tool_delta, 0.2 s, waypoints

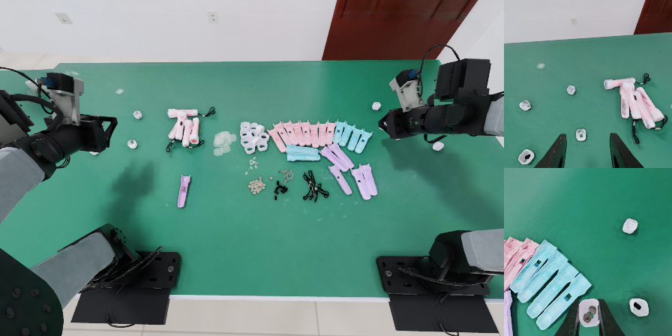R 345 449 418, -15 75 65, 97 0 23, 19. L -347 376 367, 13 45 88, 99 0 -14, 42. Camera 522, -2 85 53, 100 2 0

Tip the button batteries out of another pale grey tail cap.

R511458489519498478497 L500500500500500500501
